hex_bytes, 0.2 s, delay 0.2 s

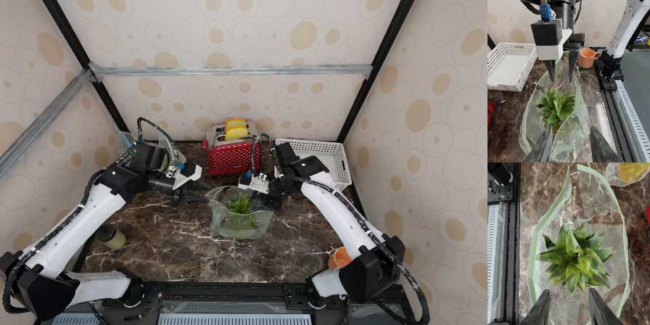R 33 630 354, -60 80 1, 11 6 99, 40. L -118 556 339, 90 44 -3, -3 0 -100, 39. Camera 878, -1 77 64, 100 1 0

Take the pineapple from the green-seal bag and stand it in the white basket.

8827F48607FB80B7E722B800800800800800800922
